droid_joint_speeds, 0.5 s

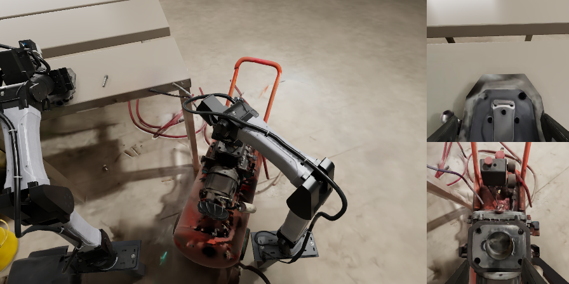R joints 41 97 101 -76 27 58, 324 -133 697, 50 -17 -85, -35 -93 -3, 52. L joints 13 98 119 -50 0 0, 463 421 856, 84 21 -49, 24 -97 -2, 82. Camera -150 -43 1363, 56 -4 -83, -6 -100 0

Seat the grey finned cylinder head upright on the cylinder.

[0.00, 0.00, 0.00, 0.00, 0.00, 0.00, 0.45, 0.00, 0.00, -0.01, 0.00, 0.00, 0.00, 0.10]
